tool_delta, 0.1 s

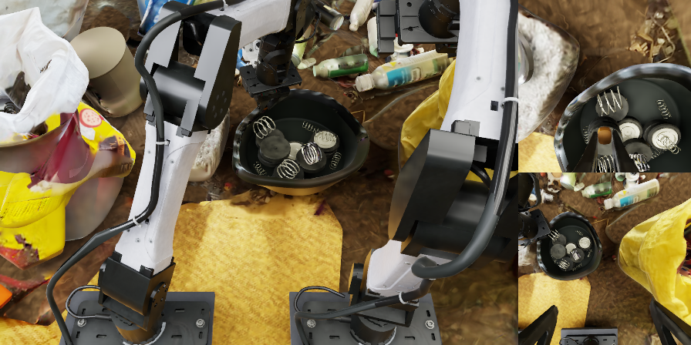R 217 393 522, 1 88 47, 100 -1 1, 92. L 14 637 672, -11 98 16, 92 4 40, 13. Camera 754, 0 79 62, 100 -1 0

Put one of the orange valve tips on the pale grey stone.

R500500500500500500500 L508465484496501503494
